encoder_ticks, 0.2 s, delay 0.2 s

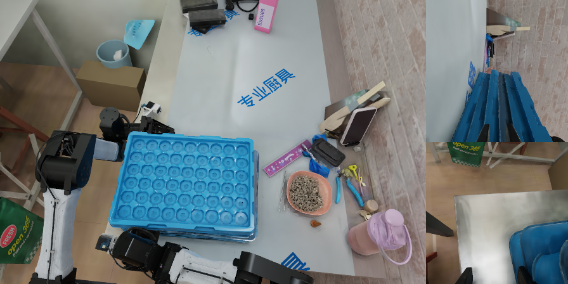R joints 76 121 70 2 8 -12, 147 187 19, 29 60 -75, 96 -17 23, 42. L joints -2 150 83 68 84 -91, 486 125 56, 7 -100 0, 0 0 100, 17. Camera 48 -32 826, 48 2 -88, 9 -100 2
2915,3430,2849,2073,2137,1912,42,2029,3760,2994,2822,3000,1011,17

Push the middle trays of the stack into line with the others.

2903,3436,2868,2065,2142,1916,43,2033,3738,2978,2797,3008,1018,15
